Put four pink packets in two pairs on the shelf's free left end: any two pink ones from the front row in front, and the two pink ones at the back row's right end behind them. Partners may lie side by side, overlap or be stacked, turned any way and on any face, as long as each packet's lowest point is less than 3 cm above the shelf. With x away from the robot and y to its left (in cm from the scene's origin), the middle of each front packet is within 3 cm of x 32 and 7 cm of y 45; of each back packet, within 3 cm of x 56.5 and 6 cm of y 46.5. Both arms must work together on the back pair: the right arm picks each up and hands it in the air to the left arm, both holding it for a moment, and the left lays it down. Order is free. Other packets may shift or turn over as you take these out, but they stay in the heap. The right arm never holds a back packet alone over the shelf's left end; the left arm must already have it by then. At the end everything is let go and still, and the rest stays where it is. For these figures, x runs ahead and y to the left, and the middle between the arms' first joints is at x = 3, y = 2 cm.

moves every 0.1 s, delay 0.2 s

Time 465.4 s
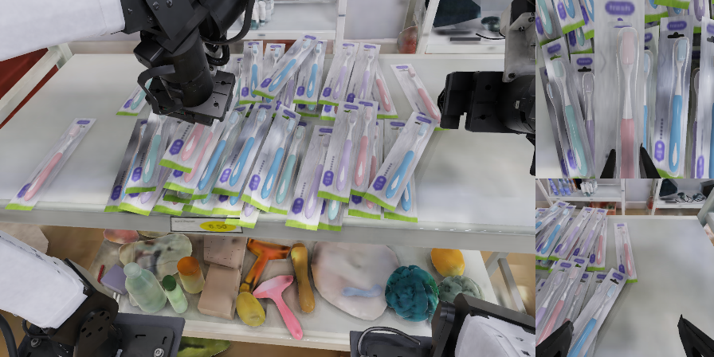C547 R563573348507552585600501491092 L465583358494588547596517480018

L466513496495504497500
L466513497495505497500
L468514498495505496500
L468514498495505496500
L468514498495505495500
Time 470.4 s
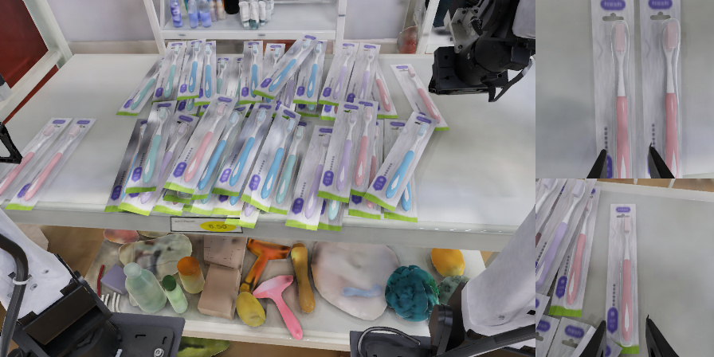C547 R568592384497576565600501502033 L385597356510592538599496486034

L498480501503500504500
L497482501503500504500
L497482501503500504500
L498483501503500504500
L498483502503500504500
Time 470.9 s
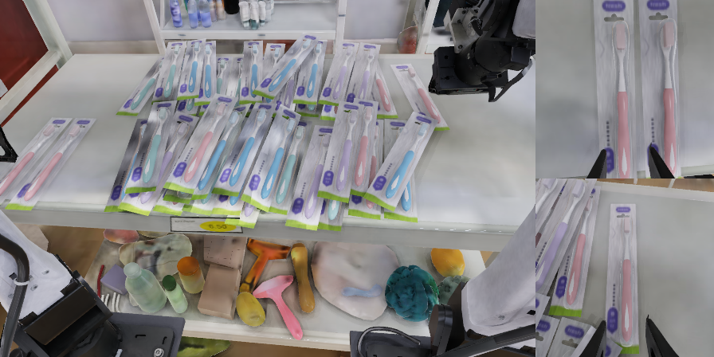C547 R568592384497576565600501502033 L384596355509592538599496485034

L498486501502500503500
L499492501
L499497500
hold
hold
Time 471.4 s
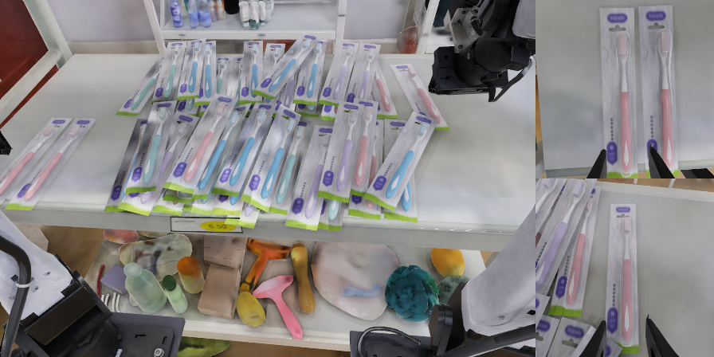C547 R568592384497576565600501502033 L384591355507591540599499485034

hold
hold
R500507506
R500515512501500500500
R500521517
R499525516
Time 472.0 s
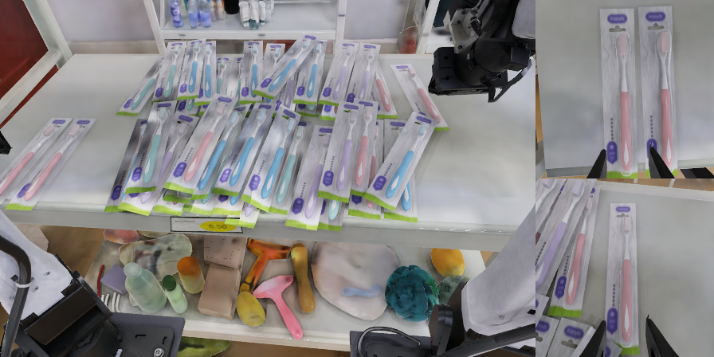C547 R568593386498575566600501502033 L384591355507591540599499485034

R497528512
R497529510
R497525505
R497524501
R497519497
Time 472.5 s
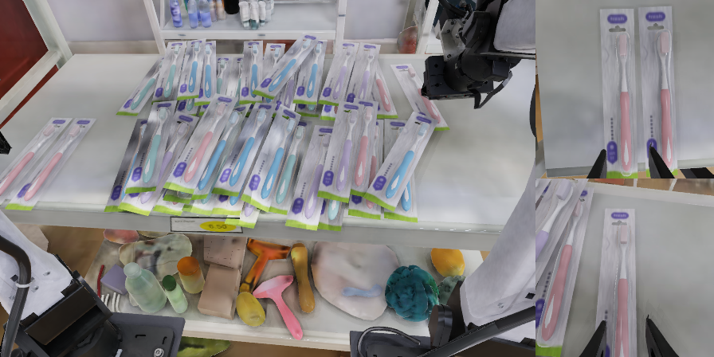C547 R569600393498574568600500503033 L384591355507591540599499485034

R496515496
R496513495
R496512495
R497513495
R497512495
R497510496
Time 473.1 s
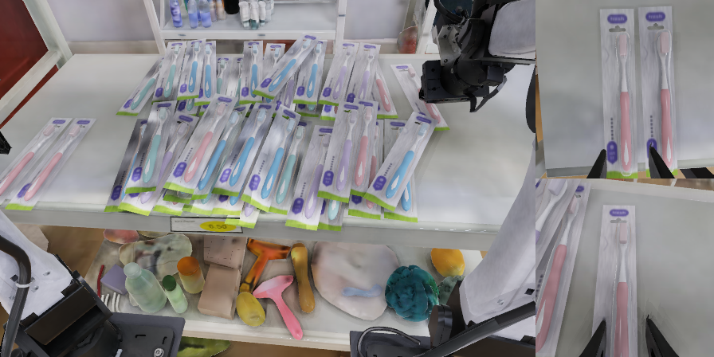C547 R569602394498574567600500503033 L384591355507591540599499485034

R498506498
R499503499500501500495
R500501499501501500495
R500501499500500500490
R500501498499500500490
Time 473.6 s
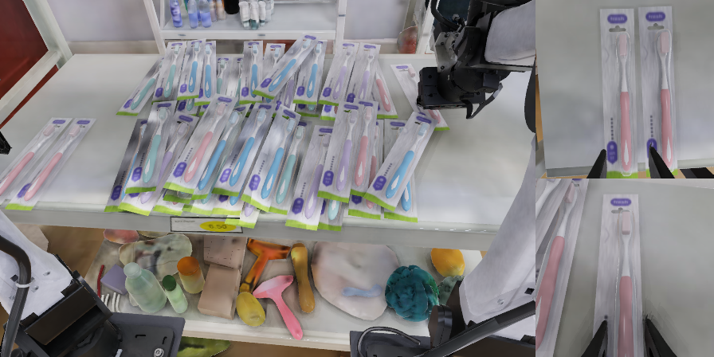C547 R568604393498574567600501502027 L384591355507591540599499485034

R500501498499500500490
R500501498499500500490
R500501498499500500491
R501500498499500500495
R501500498500500500495
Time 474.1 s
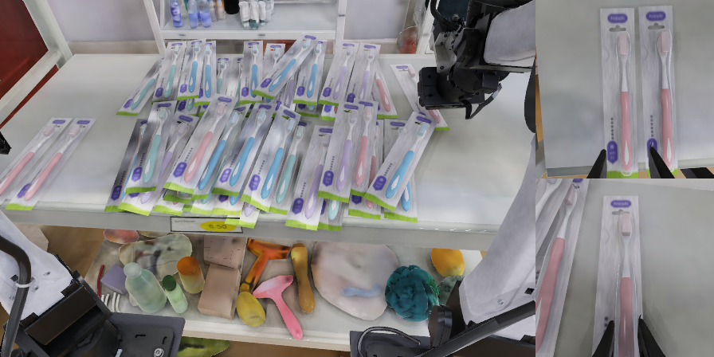C547 R568604393498574567600501502019 L384591355507591540599499485034

R509498501500500500495
R518497504499500500505
R521488508
R525480511
R519469511503500499500
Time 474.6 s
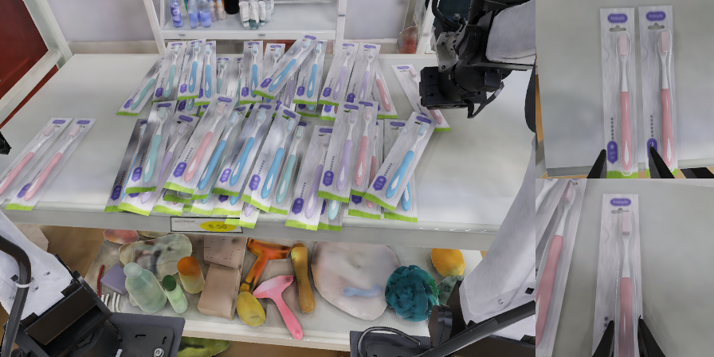C547 R570604392498577564600502502019 L384591355507591540599499485034

R513460512506499499500
R508452512507498499500
R507448510508498499500
R506456511509498498500
R505464511510498498500
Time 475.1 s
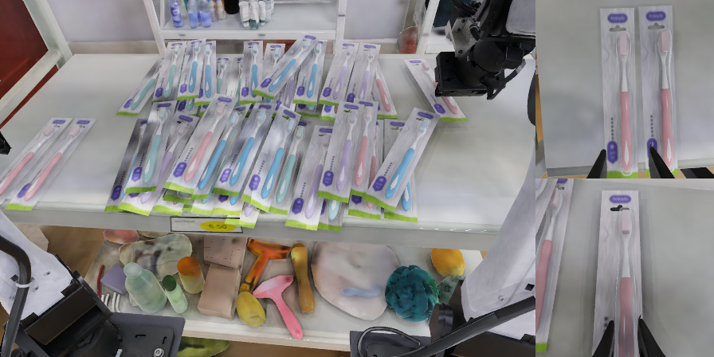C547 R574596392498580560600502501019 L384591355507591540599499485034

R504470509509498499500
R504472508508499499500
R504471508509499499500
R505471509509499499500
R504475507508499499500
